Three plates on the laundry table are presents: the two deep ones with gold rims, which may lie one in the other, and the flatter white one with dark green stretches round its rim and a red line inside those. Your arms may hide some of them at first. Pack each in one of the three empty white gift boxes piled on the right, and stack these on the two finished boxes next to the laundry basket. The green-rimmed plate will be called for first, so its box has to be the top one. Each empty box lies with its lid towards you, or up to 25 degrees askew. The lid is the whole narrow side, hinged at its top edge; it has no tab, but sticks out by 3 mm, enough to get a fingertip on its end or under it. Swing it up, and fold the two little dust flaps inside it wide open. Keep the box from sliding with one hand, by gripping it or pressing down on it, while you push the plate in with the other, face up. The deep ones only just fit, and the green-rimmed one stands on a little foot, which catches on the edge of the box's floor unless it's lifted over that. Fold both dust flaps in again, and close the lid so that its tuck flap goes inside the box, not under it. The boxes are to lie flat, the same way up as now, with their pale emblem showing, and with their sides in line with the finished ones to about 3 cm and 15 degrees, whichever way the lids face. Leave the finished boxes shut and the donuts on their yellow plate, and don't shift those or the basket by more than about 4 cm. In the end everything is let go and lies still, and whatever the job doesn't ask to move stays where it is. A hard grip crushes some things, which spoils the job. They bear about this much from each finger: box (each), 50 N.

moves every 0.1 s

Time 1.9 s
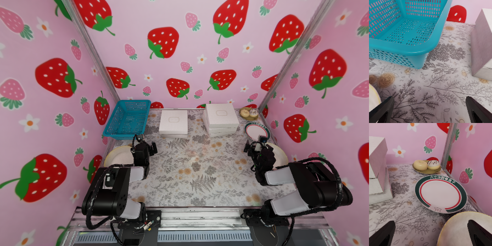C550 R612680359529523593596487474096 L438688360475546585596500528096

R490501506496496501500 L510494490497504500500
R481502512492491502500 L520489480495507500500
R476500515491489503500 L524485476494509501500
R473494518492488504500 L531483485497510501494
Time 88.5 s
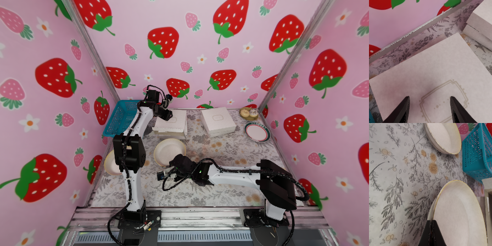C550 R478679319432563537487439578004 L475663402536577553582501443054

R483483502502495509497
R484484502502496509497
R485484502502496508497
R489486502501498507497
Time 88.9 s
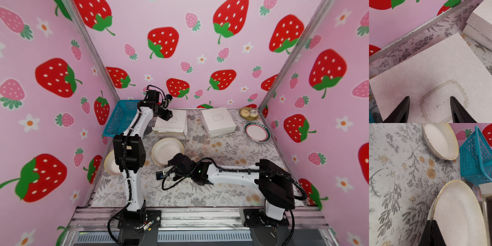C550 R476677319428560535487438578004 L475663402536577553582501443054

R493490502501499505497
R497495501
hold
hold
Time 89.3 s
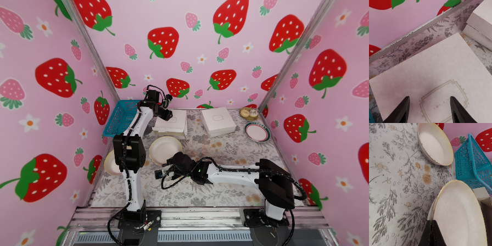C550 R474675319425556535489437577004 L475663402536577553582501443054

R501502500
R501502500
R501502500
R501502500
R501502500
R501502500
R501502500
R501502500
R500501503502499500497 L500508502
R498500506505499501497 L501517504502500500500
R499502509505499501497 L500528503501500500500
R500502511505499501497 L500536500
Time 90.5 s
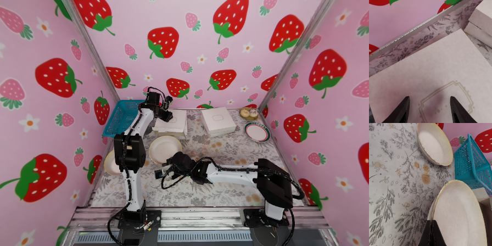C550 R474675321425556536488435576004 L475667403536577553582501443054

R501501509503499500497 L500526500
R501501510503499500497 L500515501500500500500
R500501511 L499516497
R500500513503498500497 L498516495496500501500
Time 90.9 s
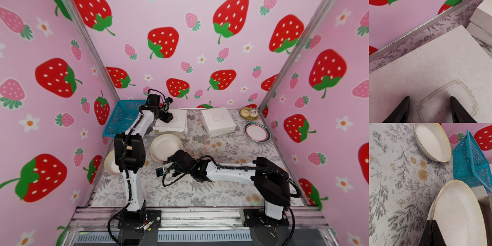C550 R475677324426556538488434574004 L476669404537575555582502443054

R500498513503498501497 L498516495496500501500
R498494512503498501497 L498516495496500501500
R496489508502498502497 L498516495496500501500
R495486505502498502497 L498516495496500501500
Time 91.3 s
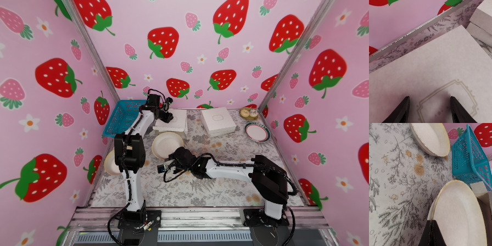C550 R475677328427556539488433573004 L476669404538574555582501442054

R496486502501498502497 L498516495496499502500
R497487501 L498515494496499502500
R499488500 L498515494495499502500
R500490500 L498515494495499502500
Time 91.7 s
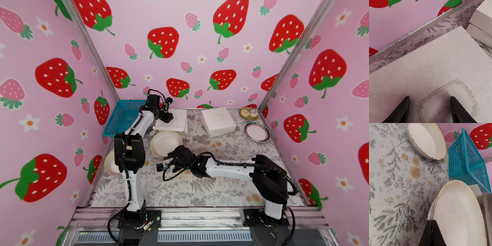C550 R474675329426554539489433573004 L476669404538574556582502442054

R500492499 L498515494495499502500
R501493499 L498515494495499502500
R500493499 L498514494495499502500
R500492499 L497514494495499502500
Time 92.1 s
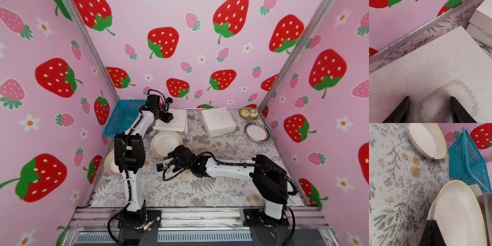C550 R475675329426555539489433573004 L476669404538574556582502442054

R500492499 L497514494495499502500
R500492499 L497514494495499502500
R500493499 L498514494495499502500
R500493499 L497514494495499502500
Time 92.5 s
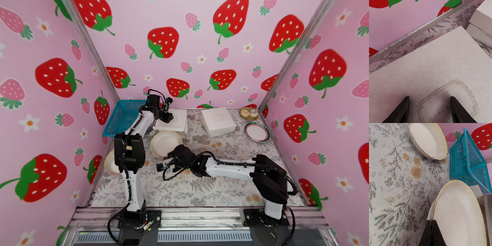C550 R474675329426556538487433573004 L476669404538574556582502442054

R500493499 L497514494495499502500
R500493500 L497514494495499502500
R500493500 L497514494495499502500
R500493500 L497515494495499502500
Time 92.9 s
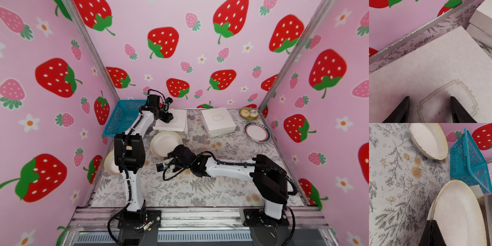C550 R475675329426556538487433573004 L476669404538573556582502442054

R501494503 L497514494495499502500
R501496506498500501497 L498514494495499502500
R501498510 L498514494495499502500
R501499512 L497514494495499502500
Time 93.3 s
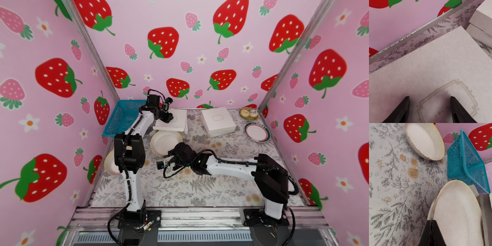C550 R475672331425555537488434574004 L476669404538573556582502442054

R501503511 L497515494495499502500
R500505511 L497515494494499502500
R499506512 L497514494494499502500
R499507513 L497514494494499502500
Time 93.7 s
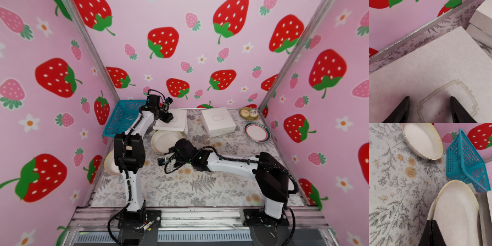C550 R476671333425556535488435575004 L476669404538573556582502442054

R498508513 L497514494494499502500
R497510514503501500497 L497514494495499502500
R497512515503501500497 L497514494495499502500
R496513517503502500497 L498513495495499502500
